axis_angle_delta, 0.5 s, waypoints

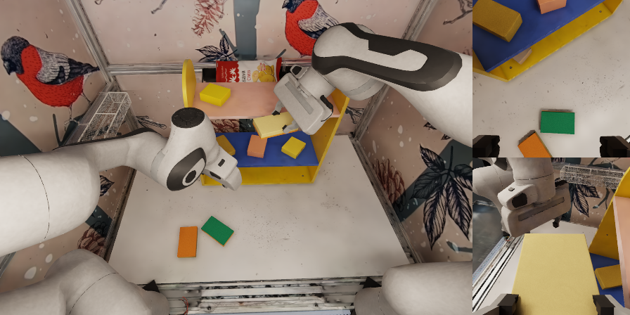R 420 -58 450, -19 62 -76, 95 30 0, 57. L 328 146 304, 14 -10 -98, -56 -83 0, 78. Camera -88 73 894, 64 0 -77, -1 -100 -1

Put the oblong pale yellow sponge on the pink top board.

right position: 7.9 1.8 2.0; rotation: -0.01 0.01 -1.00 9.3; gripper: 5.4
left position: 0.0 0.0 0.0; gripper: 7.8
